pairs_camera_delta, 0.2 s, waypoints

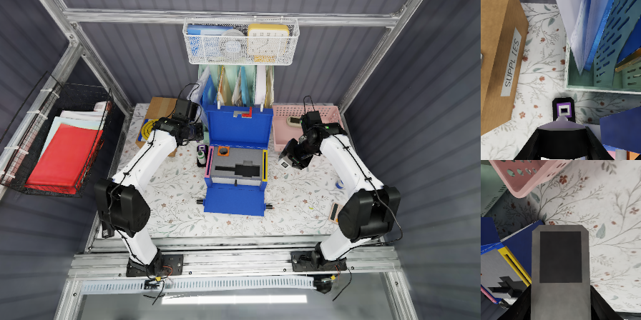R 184 0 799, -35 32 88, 77 63 8, 50. L -191 -115 824, -2 -13 99, 100 -5 1, 42. Camera 850, 1 -46 -89

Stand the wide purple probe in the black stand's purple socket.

R: position x=+0 y=+0 z=+0 rotation rx=+0.0 ry=-0.1 rz=-0.1 grip=-41 | L: position x=-1 y=+9 z=+22 rotation rx=-1.5 ry=+0.0 rz=-1.1 grip=-42
